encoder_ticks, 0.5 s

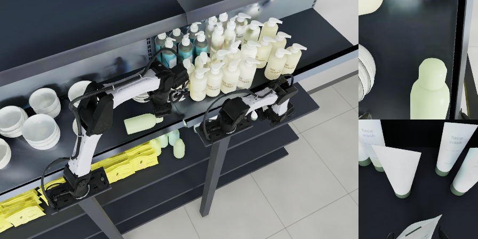R joints -80 199 118 6 -55 -74, 204 -695 -361, 83 -2 -55, 0 -100 5, 35. L joints -75 121 105 -74 -14 20, 151 -71 109, 25 5 -97, -96 9 -25, 75. Camera -516 156 1116, 48 -23 -84, -43 -90 0
1134,4310,3385,2121,1427,1203,35,1198,3419,3245,1201,1884,2280,75

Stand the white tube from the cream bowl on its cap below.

1153,4380,3457,2113,1389,1238,0,1200,3440,3257,1195,1900,2285,74
